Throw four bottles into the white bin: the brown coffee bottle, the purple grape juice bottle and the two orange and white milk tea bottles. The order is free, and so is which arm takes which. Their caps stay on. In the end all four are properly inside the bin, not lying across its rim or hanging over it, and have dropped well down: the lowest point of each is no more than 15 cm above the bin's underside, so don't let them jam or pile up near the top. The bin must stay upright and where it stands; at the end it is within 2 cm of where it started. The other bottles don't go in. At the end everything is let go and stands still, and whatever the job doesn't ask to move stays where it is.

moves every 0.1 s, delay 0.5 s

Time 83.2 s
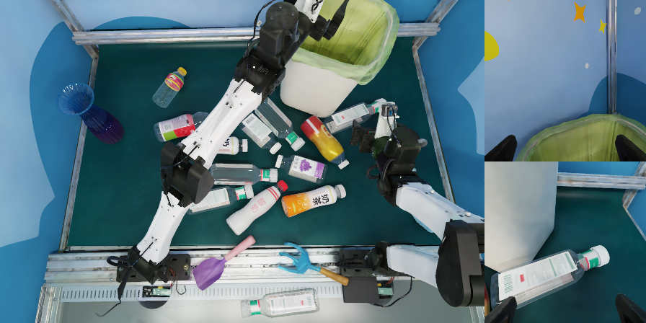C572 R588694346501547588600491504090 L543619389560486579580512442089

R479506481486484493500 L442463476498490497500
R484503485490488495500 L450461482501491496500
R483500486491488495500 L453472483500491497500
R483500486490488495500 L454488483497492499500
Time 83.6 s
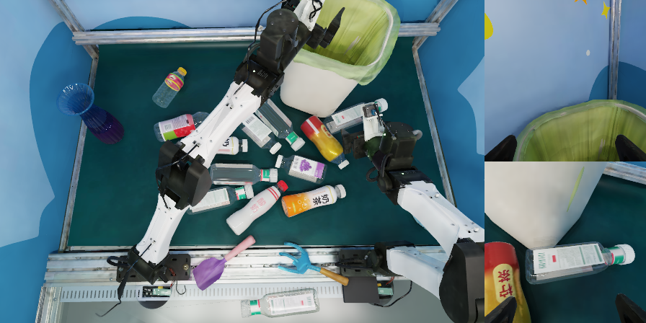C572 R579694342489560579595484525090 L542629389559496581581511442089

R481498485490486494500 L450500482494492500500
R484498488492489496500 L456495485495493500500
R485502485490489495500 L455490483496492499500
R484504484489488495500 L454492479496492500500
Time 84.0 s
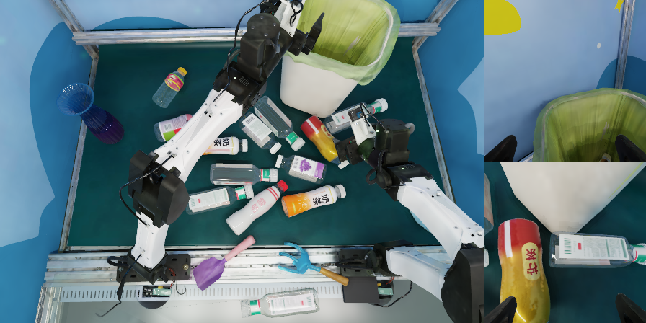C572 R573697338484571569590481540090 L529624383552499585585509448089

R482503484488487494500 L450499476494492501500
R486503486489489496500 L457499481495493501500
R486505483488489495500 L457500481495493500500
R486506482487488495500 L456505480494493501500
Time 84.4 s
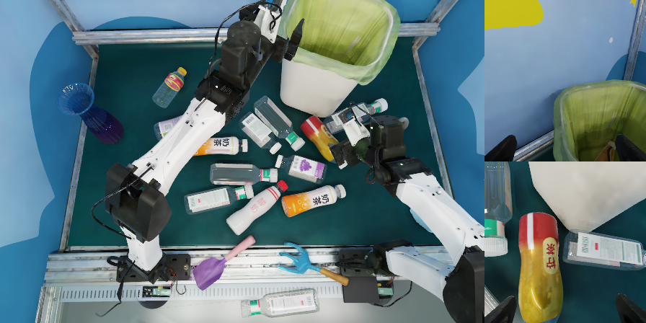C572 R568696335480576562584480551090 L518625379546504589588507453089

R483505480487486494500 L451510477492492502500
R487504483489488495500 L458505480494493501500
R487505481488489495500 L458504479494493501500
R486505481487488495500 L458508478494493501500
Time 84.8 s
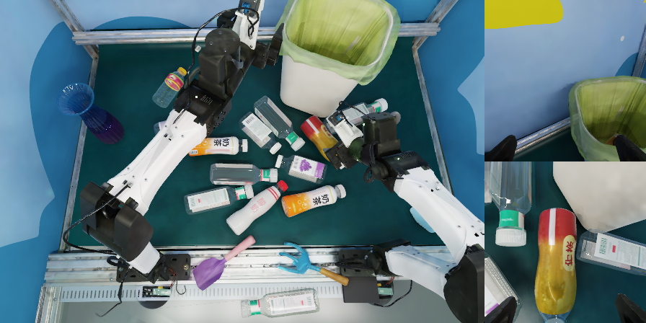C572 R564696332478581554577480561090 L506623373540506591591505459089

R484505480486487494500 L452514476492492502500
R488504481488489495500 L460511479493493502500
R489504479488489495500 L460510478493493501500
R488504478487488495500 L460512477493493501500
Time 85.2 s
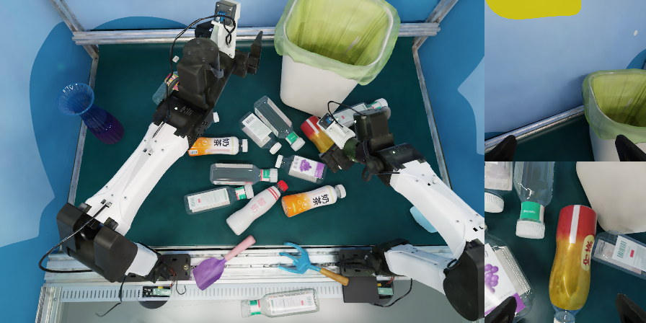C572 R560696329477586545569482570090 L495624368535510593594503465089

R485504478486487494500 L454518474492492502500
R488504480487489495500 L462515478493493502500
R490504478487489495500 L462514477493493501500
R490504476486488494500 L461516476492493501500
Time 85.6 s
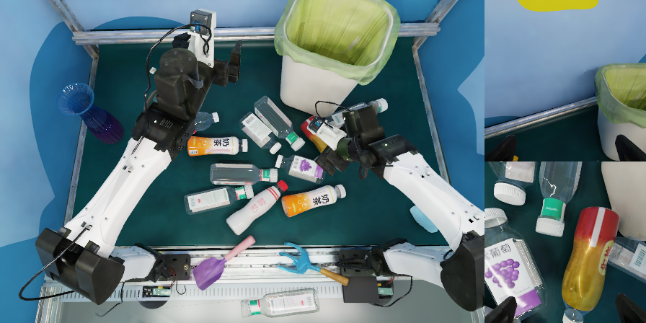C572 R555696326478591535561485578090 L484626363528514595596502471089

R488503475485487494500 L455521473491492502500
R490503477487489495500 L464518477492494502500
R494504477487490495500 L465518476492495501500
R495504478488491495500 L464521475492494501500
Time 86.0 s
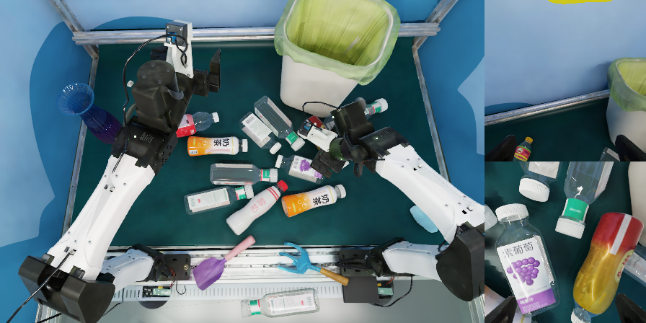C572 R551696324479594526551488585090 L472627358522518596597501478089

R494503479488491495500 L459525472491494501500
R495503481489492496500 L469521475492496501500
R499502483490495497500 L471519475492496501500
R501502485492496498500 L473521476492497501500
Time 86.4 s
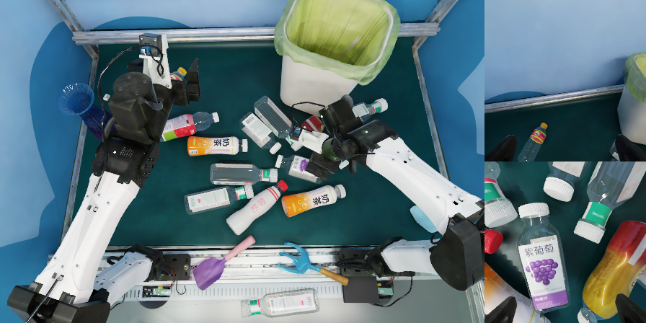C572 R547696321481597517542492590090 L461628352513521597599501486089

R502502486493497498500 L470525475491496501500
R502502486493498498500 L474523476491497501500
R501502487493498498500 L483520481492499501500
R501502487493498498500 L487520483493500501500
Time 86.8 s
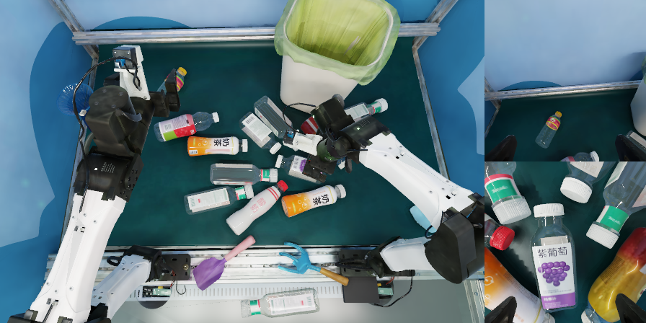C572 R544697319483598511536496593090 L449631346505524597600501495089

R501502488494498499500 L489520484493500501500
R502502488494498499500 L490520485493500501500
R501502488494498499500 L492517486494500501500
R502502488494498499500 L493516487494500501500
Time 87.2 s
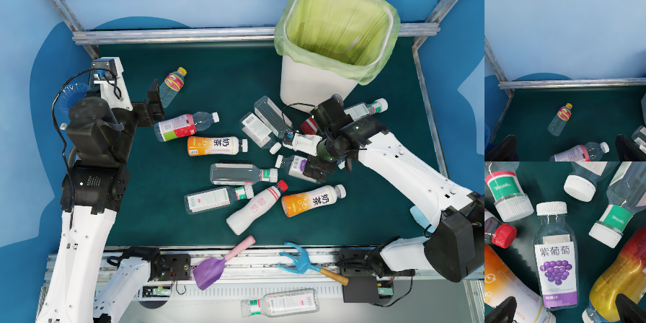C572 R544697318484598510535497594090 L439633341498528596600500502089

R502502488494498499500 L493517487494500501500
R501502488494498499500 L492517487495500501500
R501502488494498499500 L492516487495500501500
R502502488494498499500 L495515489495501501500
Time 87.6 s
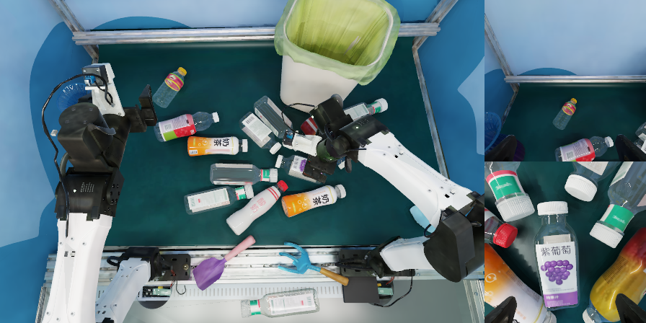C572 R544697318484598509535497594090 L435634338496530595600500504089

R502502488494498499500 L498514491495502501500
R501502488494498499500 L500513492495502501500
R501502488494498499500 L500513492496502501500
R502502488494499499500 L500512492496502501500
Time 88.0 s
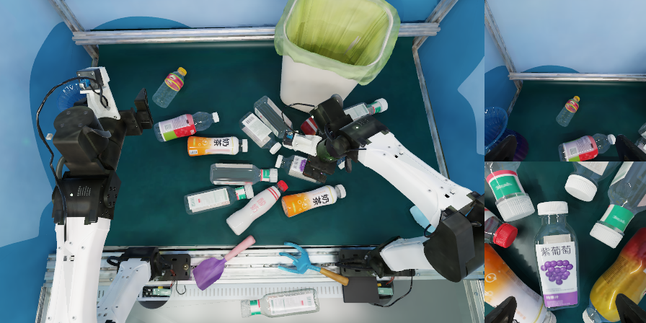C572 R544697318484598509534497594090 L433635336494531595600500506089

R502502488494499499500 L500512493496502501500
R501502488494499499500 L500512493496502501500
R502502488494498499500 L500512493496501501500
R502502488494499499500 L500512493496501501500
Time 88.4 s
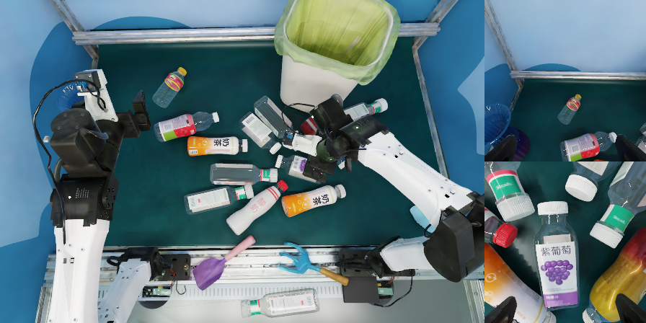C572 R544697318484598509534497594090 L432636336494532594600500507089

R502502488494499499500 L500512493496501501500
R502502488494499499500 L500512493496501501500
R502502488494499499500 L500512493496501501500
R502502488494499499500 L500512493496501501500
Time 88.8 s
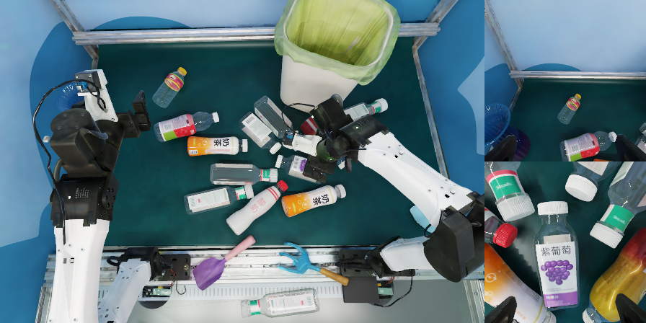C572 R544697318484598509534497594090 L432636336494532594600500506089

R501502489494499499500 L500511493497501501500
R501501492496499499500 L500507495
R500501495497499499500 L500504498
R499500497
R499500498
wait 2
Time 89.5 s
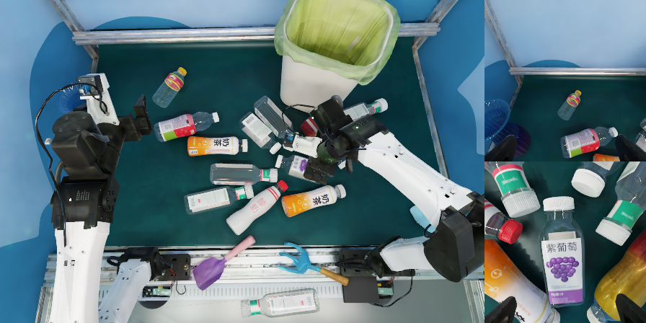C572 R545697316484599506534500594090 L432638334495534594600500506089

hold
hold
hold
hold
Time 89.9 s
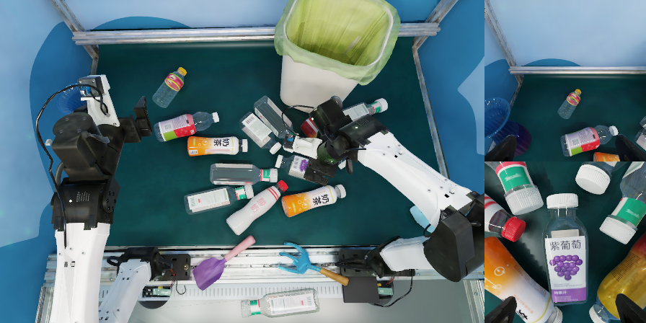C572 R545697315485599505534501594090 L432639334495535594600501505089

hold
hold
hold
R500512501500497500500
R499524502500495500500
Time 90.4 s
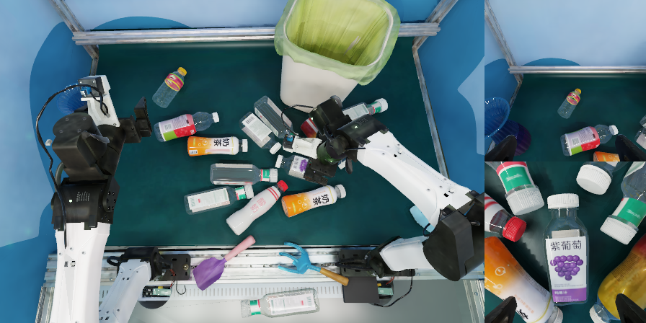C572 R545697315485599504534501594090 L432639334495535593600501505089

R498536503500495500500
R497540502500497500500
R496531504
R495524506503499502500
R495520506504500502500
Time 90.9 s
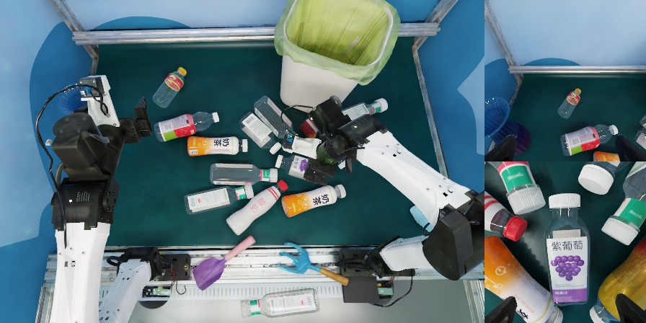C572 R544698315485599503532502595090 L432639334495535593600501505089

R496518504503500501500
R497518502
R498515502
R499515501
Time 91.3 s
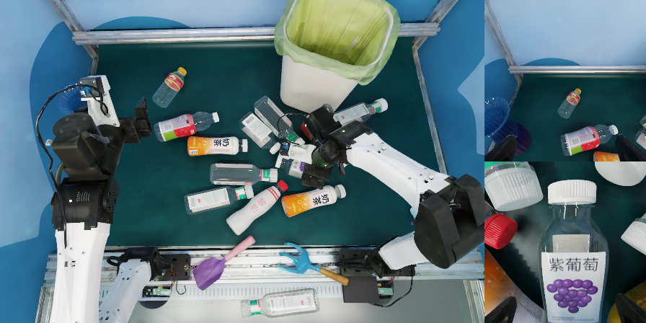C572 R544708315486599500529504596090 L432639334495535593600501505089

R500514501
R500514501
R501511500
R501510499
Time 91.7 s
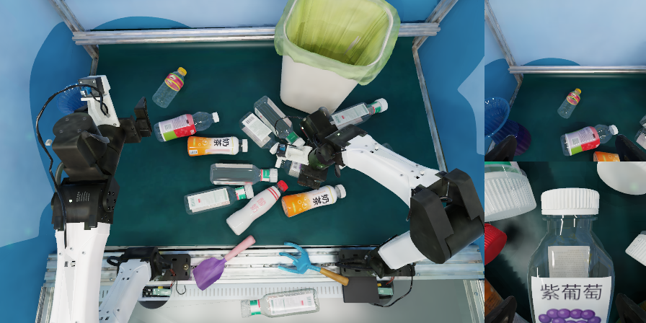C572 R543713316485599502528502596090 L432639334495535593600501505089

R502509499
R502509499500502500495
R503509498500502500495
R503508498500502500490
